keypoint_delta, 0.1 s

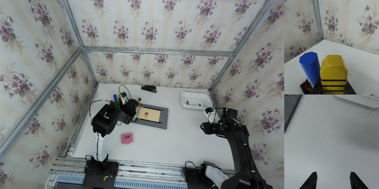R 416 722 352, -8 87 49, 98 -1 19, 50. L -158 768 610, -53 14 83, 85 4 53, 30. Camera 889, 1 76 65, 100 -1 0

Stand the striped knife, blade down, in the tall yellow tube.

R500500500496500499504500501 L501498502495499497506499504
